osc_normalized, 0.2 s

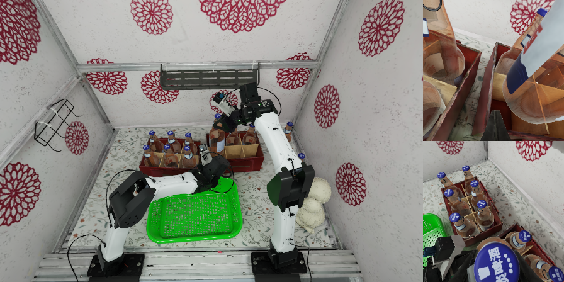R 453 -90 330, 39 69 -61, 87 -50 -1, 38. L 411 -52 142, 92 2 -40, 14 -95 26, 0. Camera -128 -63 865, 67 0 -74, -1 -100 -1

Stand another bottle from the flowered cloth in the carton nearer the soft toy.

[0.014, 0.001, -0.036, -0.001, -0.023, 0.006, 1.00, 0.000, 0.000, 0.000, 0.000, 0.000, 0.000, 1.00]
